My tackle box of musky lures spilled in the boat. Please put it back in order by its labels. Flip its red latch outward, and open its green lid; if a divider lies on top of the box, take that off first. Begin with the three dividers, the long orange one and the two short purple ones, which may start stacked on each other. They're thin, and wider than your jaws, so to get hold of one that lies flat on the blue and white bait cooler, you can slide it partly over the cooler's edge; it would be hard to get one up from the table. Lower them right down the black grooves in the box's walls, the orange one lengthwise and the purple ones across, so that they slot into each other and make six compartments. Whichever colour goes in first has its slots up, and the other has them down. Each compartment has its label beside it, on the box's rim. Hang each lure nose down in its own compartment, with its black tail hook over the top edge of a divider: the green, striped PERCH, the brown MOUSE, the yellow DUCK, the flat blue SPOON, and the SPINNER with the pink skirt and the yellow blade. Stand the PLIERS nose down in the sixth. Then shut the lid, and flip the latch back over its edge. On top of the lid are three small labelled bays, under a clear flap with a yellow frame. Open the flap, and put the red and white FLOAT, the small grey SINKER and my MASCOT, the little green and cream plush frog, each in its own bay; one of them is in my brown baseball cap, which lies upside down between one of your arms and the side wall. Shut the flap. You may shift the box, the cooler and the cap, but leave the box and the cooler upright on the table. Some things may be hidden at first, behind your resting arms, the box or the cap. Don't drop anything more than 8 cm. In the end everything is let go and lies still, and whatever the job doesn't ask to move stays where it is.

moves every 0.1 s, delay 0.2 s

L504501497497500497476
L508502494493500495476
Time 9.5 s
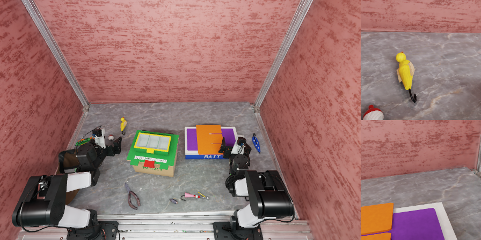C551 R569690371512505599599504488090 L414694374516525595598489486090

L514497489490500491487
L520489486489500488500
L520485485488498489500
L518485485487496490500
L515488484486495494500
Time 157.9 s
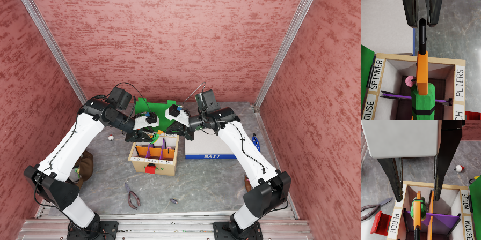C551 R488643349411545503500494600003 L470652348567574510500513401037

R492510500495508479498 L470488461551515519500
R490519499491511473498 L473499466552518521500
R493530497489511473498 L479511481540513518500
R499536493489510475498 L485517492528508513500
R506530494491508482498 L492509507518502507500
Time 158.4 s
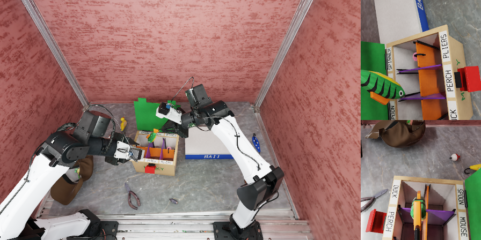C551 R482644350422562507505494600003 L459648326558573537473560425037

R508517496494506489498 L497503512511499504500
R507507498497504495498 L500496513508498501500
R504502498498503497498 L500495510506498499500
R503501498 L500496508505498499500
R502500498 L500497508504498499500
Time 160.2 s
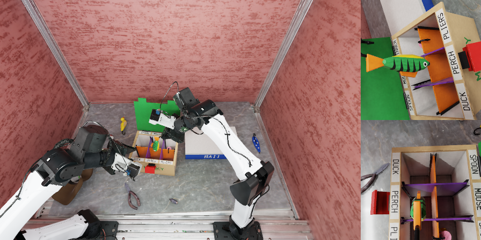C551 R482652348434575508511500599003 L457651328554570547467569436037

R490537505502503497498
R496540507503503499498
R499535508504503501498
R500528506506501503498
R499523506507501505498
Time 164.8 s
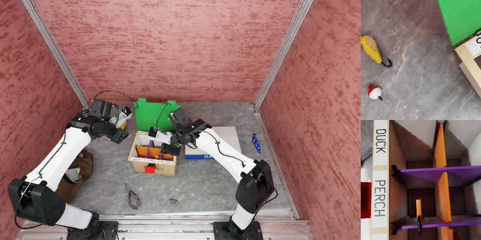C551 R481675346439579509513499599021 L430675374511586549586516451067

R501495499 L467533560493449492500
R500497499 L468534560496452493500
R500497500 L473530550498461495500
R500497501 L476524539500469497500
R500498500 L482513521500480499500
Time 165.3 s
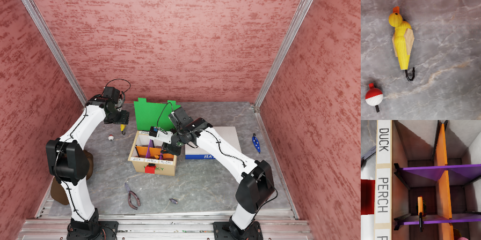C551 R482673346439579508513500599021 L421689399496591541600502507067

L487503510501488501500
L490499504501493502500
L491499503501495503500
L491499503500497504500
L491499503500497504500
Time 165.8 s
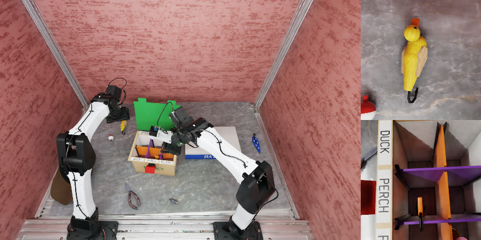C551 R482672346438578509513499599021 L419693403493592539597498522067

L492499503500498503500
L494502501
L496504500
L498503500
hold
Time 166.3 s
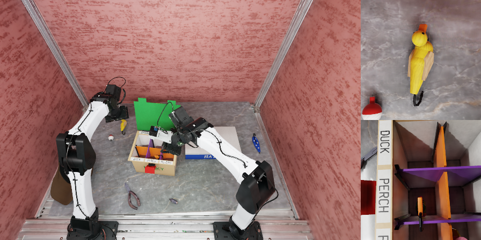C551 R482672346438578509513499599021 L417692404489591540597501525067

hold
hold
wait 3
L501505511504505499505
L501511521507508498505
L499525533510515499500
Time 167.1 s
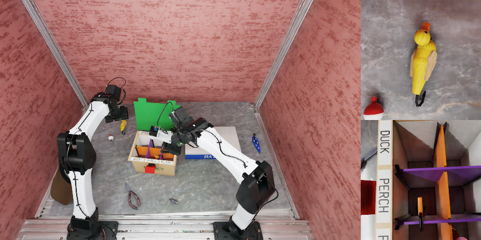C551 R482672346438578509513499599021 L417693404489591540597501525069

L497539539511521500500
L497547536510524502500
L497546531510524503500
L501534522507519502500
L505524515505514501500
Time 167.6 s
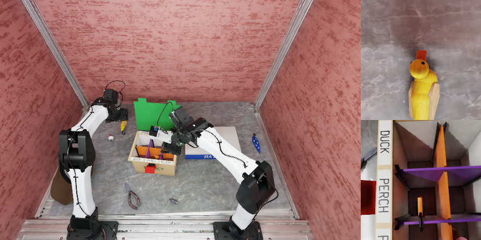C551 R482672346438578509513499599021 L412707414496588548600500508071

L507521509502509500500
L507524503499506500500
L506530499496505499500
L506534496495504499500
L505528496496504499500
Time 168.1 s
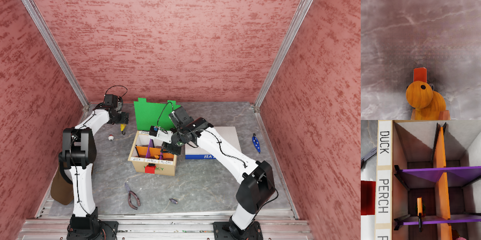C551 R482672346438578509513499599021 L412715417499587549600502499071

L505520497497503499500
L505512498499503499500
L505509499
L505507499
L505507499
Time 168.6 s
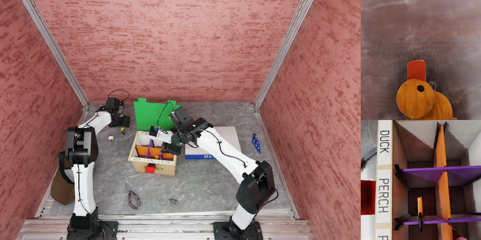C551 R482673346438578509513499599021 L412721416499589546600502498071

L505508498
L505508498
L504507498
L503505499
L502502500
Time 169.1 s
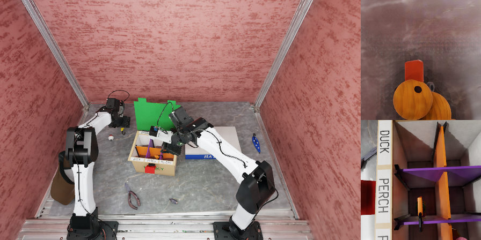C551 R482673346438578509513499599021 L412722416500589546600501497071

L502501500
hold
hold
hold
R500500500500500500513 L500500499499500500495
R500500500500500500513 L500500499499500500495
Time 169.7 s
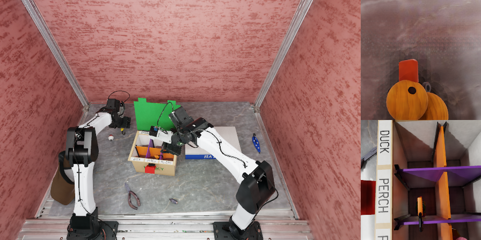C551 R482673346438578509513499599021 L413722416501589546600501496071

R500500501500500500507 L500500499500500500490
L500499499500500500490
L500499499500500500490
L500499499500500500490
L500499499500500500490
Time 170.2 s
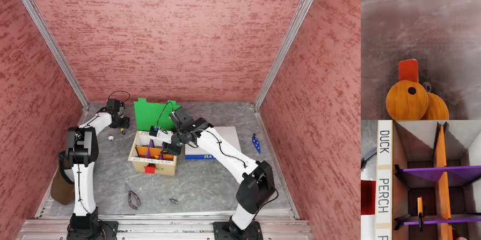C551 R482673346438578509513499599034 L413723416501589546600501496056

L500500499500500500490
L500500499500500500490
L500500499500500500490
L500500499499500500490
L500500499499500500490
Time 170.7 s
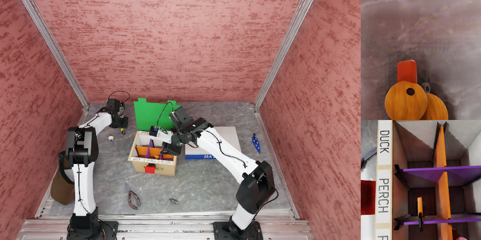C551 R482673346438578509513499599034 L413723416501589546600501496039

L500500499499500500495
L500500499499500500495
L500492500501500500495
L500484501503500500505
L503467497505496495500
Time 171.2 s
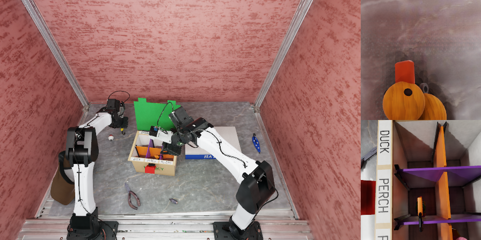C551 R482673346438578509513499599034 L413723416501589546600501496038

L505451493507493489500
R495490504506495503500 L509435476506482477500
R490481508512490506500 L511421466507472467500
R483463514523482509500 L513418454503467462500
R478448519532475512500 L515421450501465460500
R477440519539472513500 L521428448497468462500
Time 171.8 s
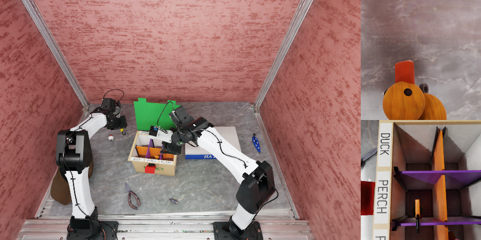C551 R481669348435576511507492599034 L416707403513587547596477515038

R478438517543471512500 L526435444493472464500
R483449512538475509500 L532438445489478468500
R486457509533479507500 L537440444487483471500
R491475506521486504500 L547444446482490473500
R494489504512491502500 L556445448479495474500
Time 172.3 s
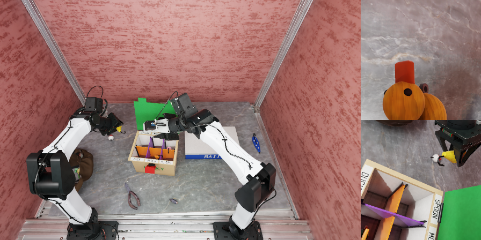C551 R474647354421558519482448583034 L425683382532582547570446547038

R496496502506495501500 L566448456473498472500
R496498502504497501500 L571454458467500470500
R497496501503498501500 L563470469466499474500
R497496501 L552487477466498478500
R497497501 L531495484475497486500
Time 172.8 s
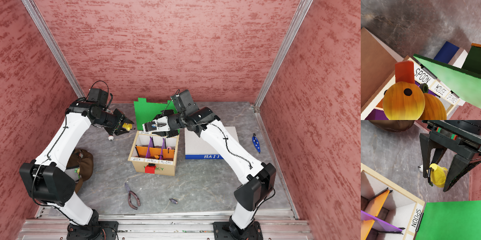C551 R473645355419556519477440577034 L449665368558578524552442563038

R498498501 L516493489485497492500
R499498500 L507490493494497495500
L505489497498498497500
L505490499500499497500
L504491499
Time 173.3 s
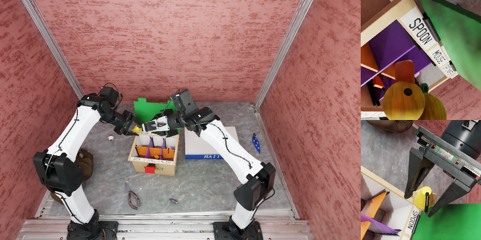C551 R472644355419555519477439576034 L456666364565576508545453576038

L504492500
L503493500
L501495500
L500496500
hold
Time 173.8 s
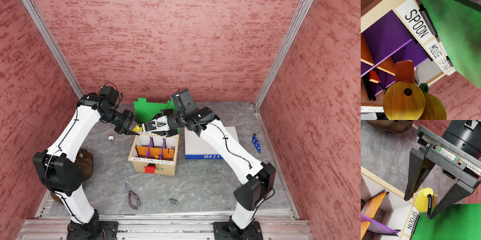C551 R472644355418555519477439576034 L457664364567574509543452577038

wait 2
R496500501498501500500
R492500503497501500500
R486500506495502501500
R482504508493503500500
R480509505493502500500
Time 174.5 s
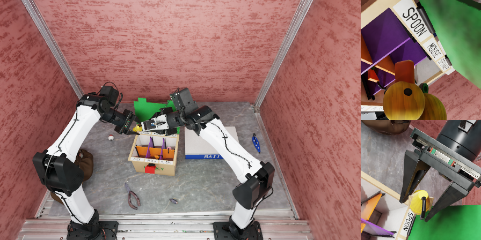C551 R470642357418553520478438575034 L457664364567574509543452577038

R480513502494502499500
R485514500495502498500
R488511502497502499500
R493505503
R497503503
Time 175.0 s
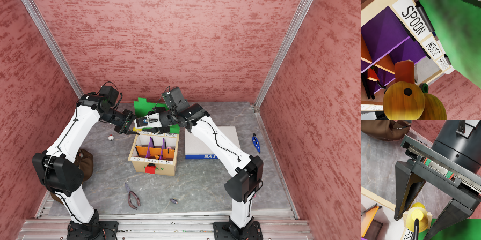C551 R463646358418554516478443579034 L457663364567574509543452576038

R498502502
R498502502
R498503502
R498503502
R499503501
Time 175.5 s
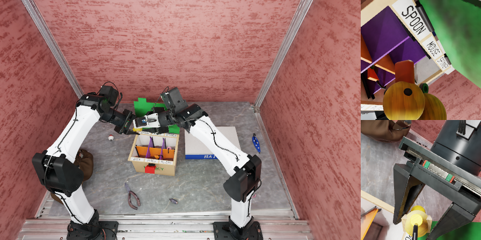C551 R463646359418554517479443579034 L457663364567574509543452576038

R499503501
R500503501
R500503501
R500503500
R500503500
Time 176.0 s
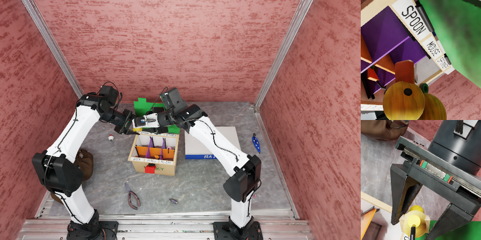C551 R463646359418554518480443579034 L457663364567574509543452576038

R500502499
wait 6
R500501500500500499466
R500500500500500500466
R500500500500500500486
hold
hold
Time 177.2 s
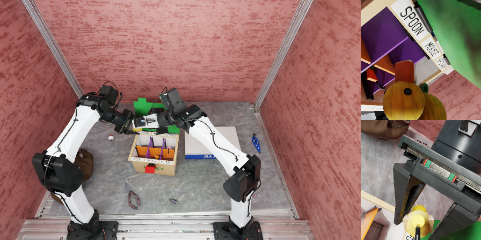C551 R463647359418555518480443580003 L457663364567574509543451576038

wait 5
L498499498498500500522
L496498496497500501522
L487486495499501500514
L478477496501502500500
L473474499515509503500
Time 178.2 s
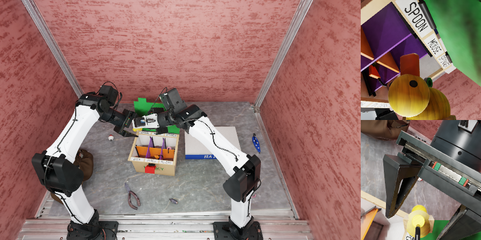C551 R462647359418555518480443580003 L457661363567574508543453577059

R501500499 L474478500526516506500
R502502493490500501498 L482491497536524515500
R504505487480500502498 L485493496545527522500
R508506479463503504498 L486496497551527529500
R510505471449505505498 L487498503554527533500
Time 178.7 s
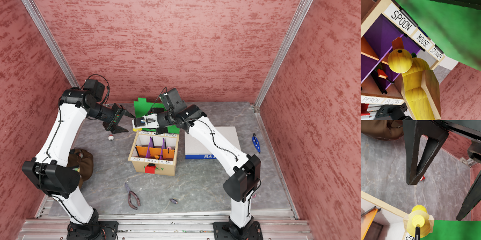C551 R462647358418555516480446582003 L447653361562575521559437551059

R512500475450507505498 L490498507555525537500
R511494478456507504498 L489497511556523539500
R507491482469504504498 L489495508557521540500
R504490486480502503498 L489490505558519541500
R503491489487501502498 L491489497557520540500
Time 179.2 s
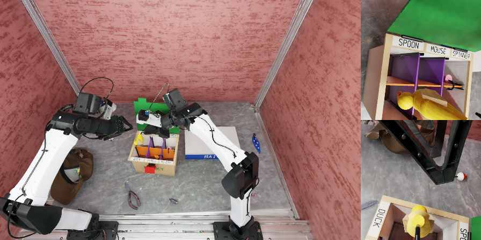C551 R465651353417555497489489599003 L444654354543575550589456490059

R503492492492500502498 L493488492557521540500
R503492494494500502498 L496497485554524540500
R503492494495499502498 L500503479552526540500
R503492495496499502498 L505513474548531540500
R502493497 L510519471545534540500
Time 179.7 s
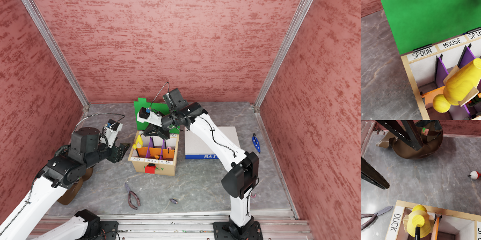C551 R465651351416554493490498599003 L442659341536553577584519448059

R501497498 L511517477537531534500
L512513482531526528500
L510504494521516518500
L509498500514510510500
L507493505509505504500
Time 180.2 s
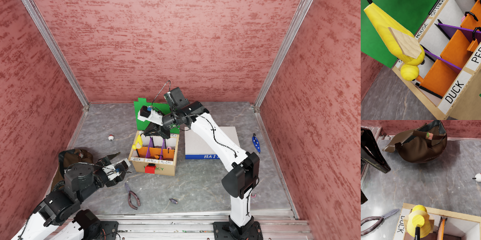C551 R466649350415552491489500599003 L444668329548538579544568441059

L506493505506503501500
L506494505504502500500
L505495505504501499500
L504496505503500498500
L503498503
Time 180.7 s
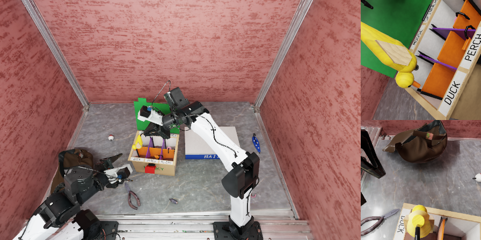C551 R466649350415552491489500599003 L445667329550535579538574444059

L502499502
hold
hold
hold
hold
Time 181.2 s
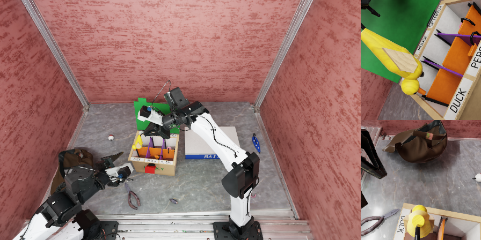C551 R466649350415552491489500599003 L446666330550533580539574445059

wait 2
R499506501500501498498
R498512501501501496498
R495522501501501494498
R492530501501500493498
R491537502502500494498
R489540502503499495498
R491543502503499497498
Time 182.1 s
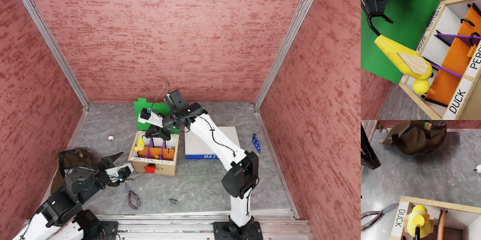C551 R466656351418556491491502600003 L446666330550533580539574445059

R494540503504499499498
R495539502505499500498
R496534502506499501498
R497526501505499501498
R499518499505500501498
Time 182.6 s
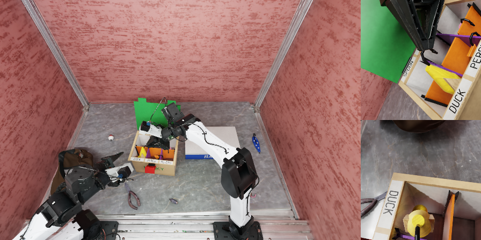C551 R465676350421560489490506599003 L446666330550533580539574445059

R499507499504500501498
R499500499504500501498
R499494499504500500498
R499493499504500500498
R499493499504500500498
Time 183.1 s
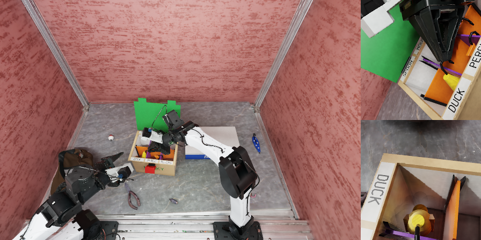C551 R465683350421560489490505599003 L446666330550533580539574445059

R498493499504500500498
R499493499503500500498
R499493498
R499495499
R499497499
